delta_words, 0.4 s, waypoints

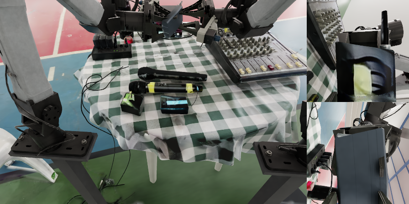R 81 210 606, -100 0 7, -1 -98 -19, 48. L 47 213 583, 99 11 2, 11 -95 -28, 52. Camera 412, -3 68 73, 100 5 0

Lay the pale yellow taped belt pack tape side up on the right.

R down 2 near 1 tipaway 0 open 31 L left 1 near 1 tipaway 0 close 26
